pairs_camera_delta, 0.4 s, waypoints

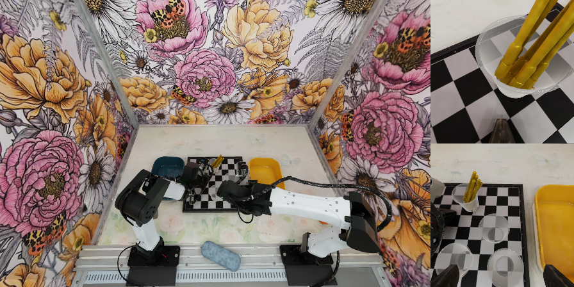R 96 165 768, -4 -18 98, 100 -3 3, 83. L -50 162 960, 42 -12 90, 85 39 -35, 0. Camera 879, 1 -64 -77

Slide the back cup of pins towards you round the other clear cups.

R: position x=+0 y=+0 z=+0 rotation rx=+0.1 ry=+0.0 rz=+0.0 grip=+1 | L: rotation rx=+0.0 ry=+0.0 rz=+0.0 grip=+79
